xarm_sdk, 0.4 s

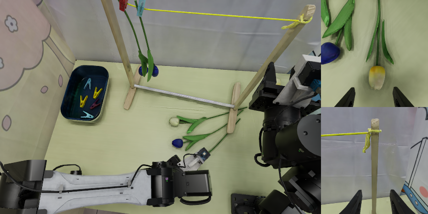R 293 -211 373, 99 -15 -2, -15 -99 5, 44. L 85 -35 63, 24 -23 -94, -73 -69 -2, 57. Camera 54 5 718, 36 8 -93, 11 -99 -4
right.set_servo_cartesian([293.0, -210.7, 372.9, 113.8, -87.2, 57.7])
right.set_gripper_position(396)
left.set_servo_cartesian([85.0, -34.7, 63.3, -178.9, -19.2, -47.0])
left.set_gripper_position(508)

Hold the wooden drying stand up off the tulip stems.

right.set_servo_cartesian([292.0, -210.9, 375.4, 107.2, -87.9, 64.4])
right.set_gripper_position(395)
left.set_servo_cartesian([81.5, -41.5, 63.2, -178.9, -19.2, -47.5])
left.set_gripper_position(500)
